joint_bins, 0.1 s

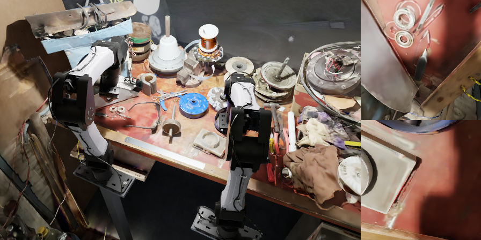R joints 19 96 74 -66 5 -2, 289 -138 109, 4 -6 -100, 36 -93 7, 32. L joints 14 79 67 -68 -15 76, 241 340 157, 8 30 -95, -87 -45 -21, 52. Camera -400 -253 999, 58 27 -77, 43 -90 0

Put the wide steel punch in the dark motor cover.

122 128 128 126 131 123 103 128 128 125 132 125 133 142
